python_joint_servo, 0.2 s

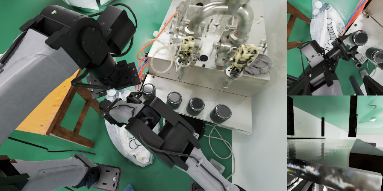R joints 61 143 99 -48 71 -89, 351 78 14, 81 -48 -33, 50 87 -3, 61. L joints -24 82 88 -82 -8 -49, 267 143 227, 26 5 -97, 44 -90 7, 92. Camera 51 -1 582, 47 15 -87, 16 -98 -8
right.servo_j([1.063, 2.499, 1.723, -0.836, 1.245, -1.545])
right.gripper.move(0.061)
left.servo_j([-0.413, 1.440, 1.538, -1.439, -0.135, -0.854])
left.gripper.move(0.092)

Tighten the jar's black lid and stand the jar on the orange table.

right.servo_j([1.149, 2.379, 1.568, -0.825, 1.241, -1.496])
right.gripper.move(0.046)
left.servo_j([-0.505, 1.529, 1.538, -1.442, -0.141, -1.199])
